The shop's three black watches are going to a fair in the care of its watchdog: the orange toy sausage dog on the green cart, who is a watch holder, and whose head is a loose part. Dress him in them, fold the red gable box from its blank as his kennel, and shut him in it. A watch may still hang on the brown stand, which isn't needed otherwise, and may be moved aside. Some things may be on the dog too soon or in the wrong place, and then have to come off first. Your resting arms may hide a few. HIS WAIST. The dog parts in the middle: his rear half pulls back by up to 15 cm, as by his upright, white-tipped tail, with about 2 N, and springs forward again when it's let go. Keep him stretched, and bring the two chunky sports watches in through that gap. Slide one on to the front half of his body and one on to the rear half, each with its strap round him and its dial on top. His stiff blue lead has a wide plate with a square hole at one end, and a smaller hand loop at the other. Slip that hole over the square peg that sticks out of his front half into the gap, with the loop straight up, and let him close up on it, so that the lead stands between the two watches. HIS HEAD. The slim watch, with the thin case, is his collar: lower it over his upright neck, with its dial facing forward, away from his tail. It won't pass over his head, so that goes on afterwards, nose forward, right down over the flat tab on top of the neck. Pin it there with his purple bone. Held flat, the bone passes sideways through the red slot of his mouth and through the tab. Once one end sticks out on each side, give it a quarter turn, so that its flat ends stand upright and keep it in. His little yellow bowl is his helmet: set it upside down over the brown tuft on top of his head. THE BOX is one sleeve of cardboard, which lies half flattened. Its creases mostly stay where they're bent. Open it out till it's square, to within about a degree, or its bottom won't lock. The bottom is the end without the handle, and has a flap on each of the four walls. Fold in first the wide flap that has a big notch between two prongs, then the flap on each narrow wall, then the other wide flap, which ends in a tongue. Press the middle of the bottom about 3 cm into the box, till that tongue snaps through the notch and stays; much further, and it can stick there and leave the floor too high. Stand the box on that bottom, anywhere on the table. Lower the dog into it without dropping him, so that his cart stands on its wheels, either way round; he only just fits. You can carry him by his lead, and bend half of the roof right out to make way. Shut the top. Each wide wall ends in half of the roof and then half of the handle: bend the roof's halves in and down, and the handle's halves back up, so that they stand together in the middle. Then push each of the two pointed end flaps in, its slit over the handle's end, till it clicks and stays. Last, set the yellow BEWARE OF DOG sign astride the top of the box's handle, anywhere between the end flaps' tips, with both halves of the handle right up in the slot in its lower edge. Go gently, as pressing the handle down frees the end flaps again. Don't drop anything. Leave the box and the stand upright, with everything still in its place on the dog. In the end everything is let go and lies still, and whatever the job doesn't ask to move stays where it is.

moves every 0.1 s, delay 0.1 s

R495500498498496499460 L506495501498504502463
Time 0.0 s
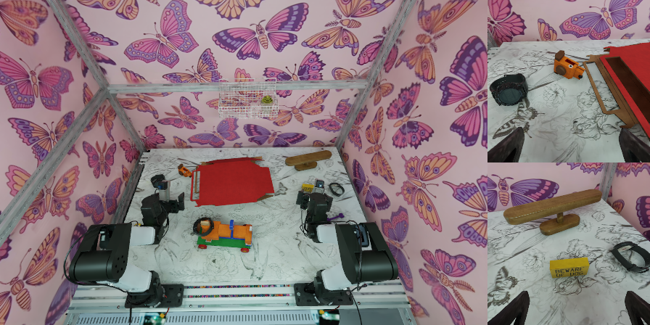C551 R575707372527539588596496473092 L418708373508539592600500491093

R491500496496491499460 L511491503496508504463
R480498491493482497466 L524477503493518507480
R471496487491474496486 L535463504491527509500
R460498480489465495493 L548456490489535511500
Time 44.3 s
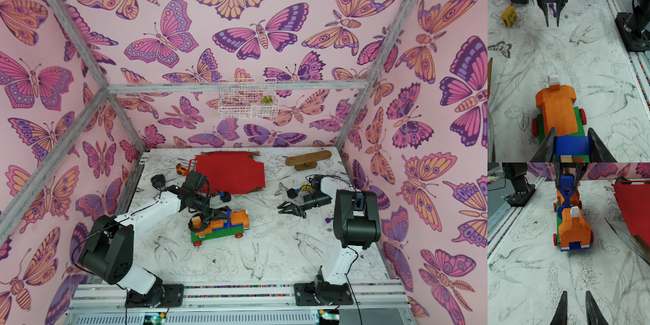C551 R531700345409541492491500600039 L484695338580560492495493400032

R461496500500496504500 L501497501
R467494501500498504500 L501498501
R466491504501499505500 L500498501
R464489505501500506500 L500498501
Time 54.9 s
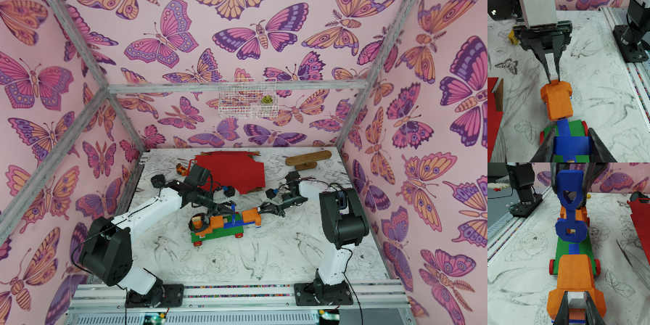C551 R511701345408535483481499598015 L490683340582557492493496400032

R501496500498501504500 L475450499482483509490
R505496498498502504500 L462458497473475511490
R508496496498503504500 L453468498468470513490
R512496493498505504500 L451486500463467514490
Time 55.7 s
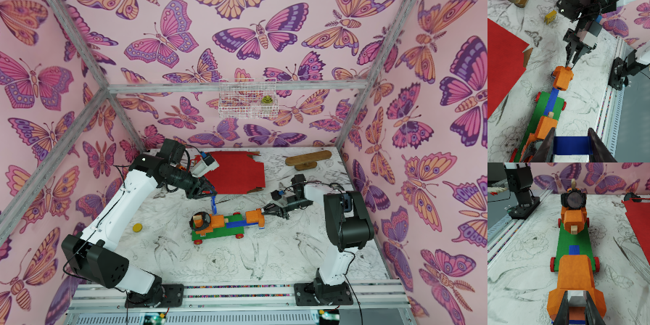C551 R516701344406532488487499599015 L470660344574567503544455422032

R514496487498505501500 L459528514463464511490
R514496487499505501500 L459530514464464510490
R514496488499505501500 L459529514465464510490
R514496488499505501500 L459528513465464509490
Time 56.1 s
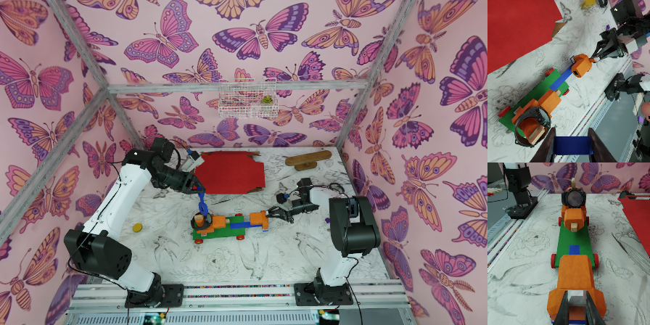C551 R520701341406532493493499600015 L458666349567574504569439460032

R514496488499504501500 L458528511465464509490
R514496488498504501500 L457529508465463509490
R514496487498504501500 L457529506466463509490
R514496486498505501500 L457530504466463508490
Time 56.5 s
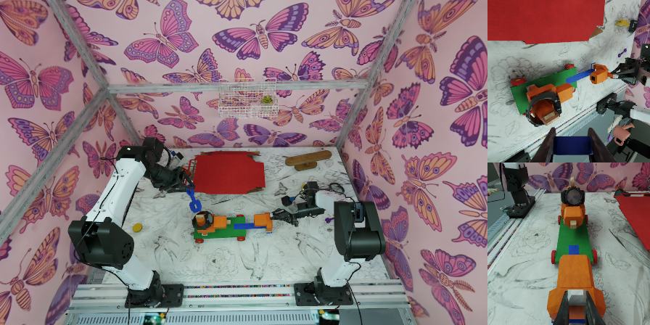C551 R524701339405532498497499600015 L446671354561579505579438506032

R514496486498505501500 L457531502465463508490
R514496486498505501500 L456535502465463507490
R514496487498504501500 L456539500465463507490
R514496487499504501500 L455548499465463507490
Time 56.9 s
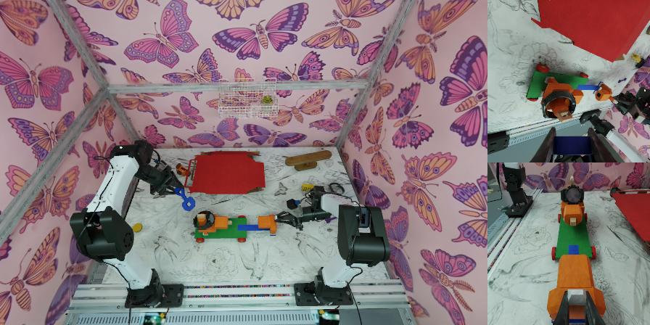C551 R529700336405533502502499600015 L434679357557582503571450550032

R513496487499504502500 L455557498465463507490
R509496489499503502500 L457572494465464506490
R504496491 L458582493466466506490
R501496493 L463583491470470506490
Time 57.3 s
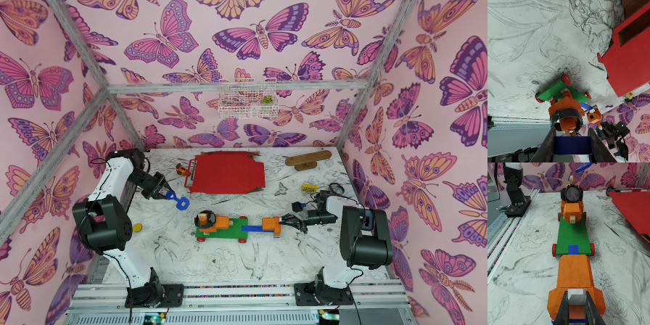C551 R532700334405532505505499600015 L421695358554584497547472584032

R500496494 L468580492474474506490
R500496494 L477570492481481506490
R500496494 L485563492486487505490
R500496494 L491550492491493504490
